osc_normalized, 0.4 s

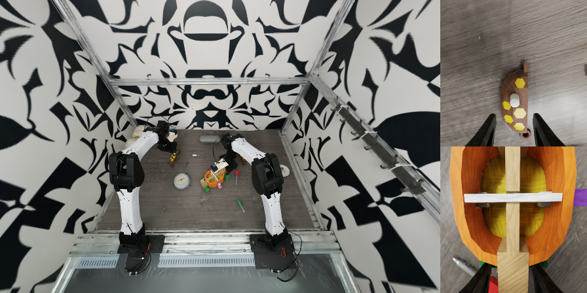R 360 -95 59, -15 22 -97, 84 55 0, 46. L 500 249 72, 25 -7 -97, -27 -96 0, 39. Camera -54 -57 801, 63 -1 -78, -1 -100 1

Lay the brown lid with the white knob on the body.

[0.000, 0.000, 0.000, 0.000, 0.000, 0.000, -0.01, 0.020, -0.006, -0.066, 0.000, 0.000, 0.000, 0.12]
